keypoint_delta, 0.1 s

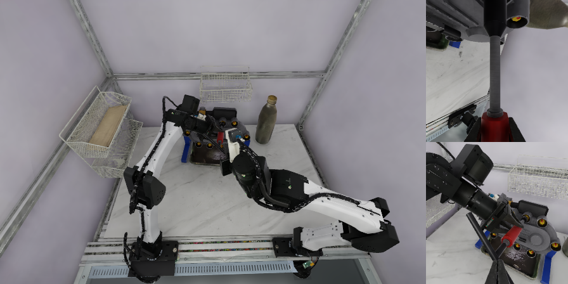R 42 459 359, -36 22 91, 93 -1 37, 0. L 32 564 518, 80 58 18, 50 -80 33, 24. Camera 881, 0 77 64, 100 0 0

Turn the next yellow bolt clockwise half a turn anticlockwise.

R500500500500499500500499500 L500500503488519491512480507
